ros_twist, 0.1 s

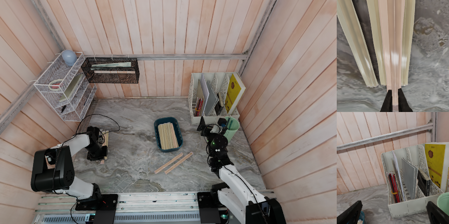R 333 -286 259, 100 -8 4, -7 -97 -21, 91. L 227 338 24, -2 0 -100, 18 -98 0, 9. Camera -122 -53 885, 63 -1 -77, -2 -100 0

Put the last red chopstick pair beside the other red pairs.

right_twist: {linear: {x: 0.000, y: 0.000, z: 0.000}, angular: {x: 0.00, y: 0.00, z: 0.00}}
right_gripper: {position: 0.091}
left_twist: {linear: {x: 0.018, y: 0.001, z: 0.061}, angular: {x: 0.01, y: -0.08, z: 0.00}}
left_gripper: {position: 0.002}
